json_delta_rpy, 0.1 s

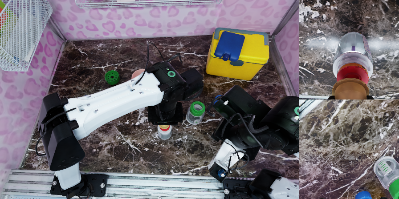R 126 -180 176, 11 11 -99, 58 80 15, 51. L 201 -4 132, -4 4 -100, 0 -100 -4, 30. Camera -4 -8 699, 46 9 -88, 4 -100 -8

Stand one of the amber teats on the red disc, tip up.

{"left": {"position": {"x": -1.1, "y": -0.3, "z": -1.1}, "grip": 0.26}}
